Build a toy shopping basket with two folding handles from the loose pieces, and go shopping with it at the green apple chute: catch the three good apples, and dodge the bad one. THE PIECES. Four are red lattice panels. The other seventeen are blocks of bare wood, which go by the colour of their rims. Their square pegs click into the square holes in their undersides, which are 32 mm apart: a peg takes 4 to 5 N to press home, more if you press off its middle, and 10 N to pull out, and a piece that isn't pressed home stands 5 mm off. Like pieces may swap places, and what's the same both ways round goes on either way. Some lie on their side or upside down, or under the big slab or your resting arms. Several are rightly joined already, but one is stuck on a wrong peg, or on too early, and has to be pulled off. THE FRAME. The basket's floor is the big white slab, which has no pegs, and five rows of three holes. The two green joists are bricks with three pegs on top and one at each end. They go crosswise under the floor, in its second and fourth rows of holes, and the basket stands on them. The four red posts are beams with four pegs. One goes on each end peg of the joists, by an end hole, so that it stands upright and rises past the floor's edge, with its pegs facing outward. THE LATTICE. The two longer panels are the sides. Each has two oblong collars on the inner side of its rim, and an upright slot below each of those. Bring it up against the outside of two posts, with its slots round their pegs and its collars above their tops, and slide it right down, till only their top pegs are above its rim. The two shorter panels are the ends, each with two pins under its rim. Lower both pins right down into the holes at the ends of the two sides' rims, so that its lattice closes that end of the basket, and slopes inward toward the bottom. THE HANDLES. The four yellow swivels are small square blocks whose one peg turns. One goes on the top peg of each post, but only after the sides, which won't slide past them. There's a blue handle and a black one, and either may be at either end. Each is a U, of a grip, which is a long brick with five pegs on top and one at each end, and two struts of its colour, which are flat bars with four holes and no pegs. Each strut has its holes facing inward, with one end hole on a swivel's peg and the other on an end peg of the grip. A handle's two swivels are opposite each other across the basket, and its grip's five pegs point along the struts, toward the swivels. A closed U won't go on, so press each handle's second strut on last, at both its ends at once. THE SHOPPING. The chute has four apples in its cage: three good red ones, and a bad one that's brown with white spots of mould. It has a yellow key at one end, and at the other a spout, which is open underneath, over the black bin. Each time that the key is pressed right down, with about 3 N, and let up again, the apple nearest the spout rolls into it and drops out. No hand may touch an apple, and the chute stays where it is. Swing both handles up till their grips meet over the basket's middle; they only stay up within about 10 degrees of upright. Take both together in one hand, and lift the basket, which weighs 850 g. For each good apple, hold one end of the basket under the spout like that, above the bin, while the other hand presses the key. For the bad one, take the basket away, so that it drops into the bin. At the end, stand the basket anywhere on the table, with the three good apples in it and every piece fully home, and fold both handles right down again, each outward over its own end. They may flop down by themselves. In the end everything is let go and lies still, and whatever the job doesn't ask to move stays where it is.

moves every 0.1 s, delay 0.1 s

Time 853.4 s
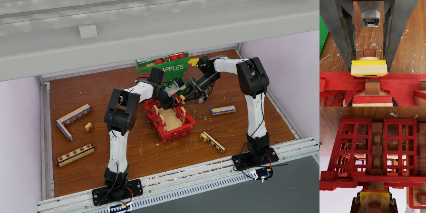C548 R533761500422550462543499410030 L525762496564571530544499410031

R500501499 L500499500500500500470
L500499500500500500470
L500499500500500500470
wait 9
R499501499500500500508
R498501498
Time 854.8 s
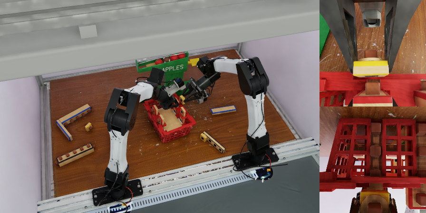C548 R533761500423550462543498410031 L525762496564571530544499410031

R497501497
R496499498
R496498499
R495497500
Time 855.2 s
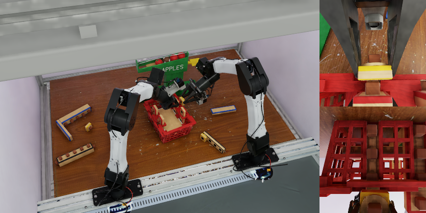C548 R532762498423550461544497410031 L525762496564571530544499410031

R496497500
R496496499
R496496499
R496496499
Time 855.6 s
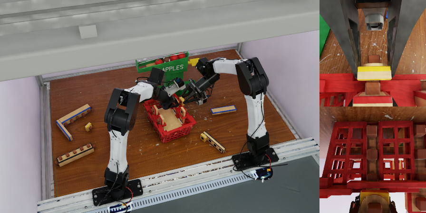C548 R532763499423550461543496410031 L525762496563571530544499410031

R496496499
R496496499
R496496499
R497496499
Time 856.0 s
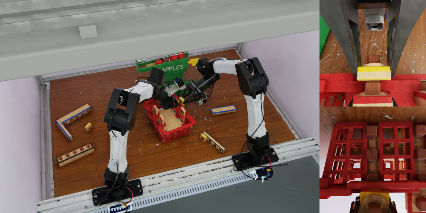C548 R532763499423550461543495410031 L525762496563571530544499410031

R496493500503498504500
R496489501504498506500
R495487502504498506500
R494486502504498507500
R494484503504498508500
R493482504504498508500
R493480504504498509500
R492478504504498509500
R492479504504498509500
R492479504504498509500
R493482503504498508500
R493485502503498507500
R493487500503498505500
R493490499502498504500
R494492498501498503500
R494493498501498503500
R494493498501498503500
R494493498501498503500
R494493498501498503500
R494493498501498503500
R494493498501498503500
R494493498501498503500
R494493498501498503500
R494493498501498503500
R494490499502498504500
R495488501503498506500
R494486502503498507500
R493483502504498507500
R493481503504498508500
R492479503504498509500
R491477504504498510500
R491476504505498510500
R491479503504498509500
R492482502503498507500
R492485501503498506500
R493487500503498505500
R493490498502498504500
R494493497502498503500
R494493498502498503500
R494493498502498503500
R494492497502498503500
R494492498502498503500
R494493498502498503500
R494493498502498503500
R494493498502498503500
R494493498502498503500
R497493499502498502500
R499493501502498502500
R501494502
R502494503
R504494505502499501500
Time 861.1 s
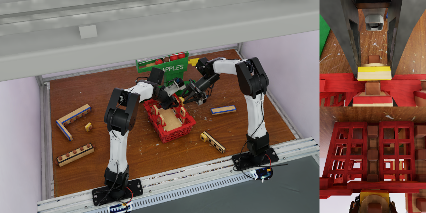C548 R532763499423550461543497410031 L525762496563571531545499410031

R506495506
R507495507
R506496507
R505496507
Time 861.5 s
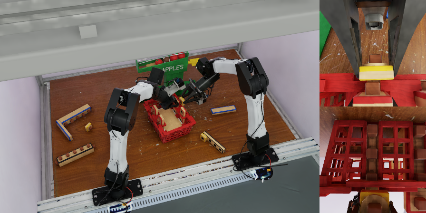C548 R532762498423550461545498411031 L525762496563571531545499410031

R505497507
R504497507
R504497507
R504498507
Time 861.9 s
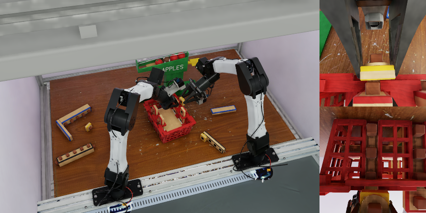C548 R532762498423550460545498411031 L525762496563571531545499410031

R504498507
R504498507
R504498507
R504498507
R504498507
R504499505
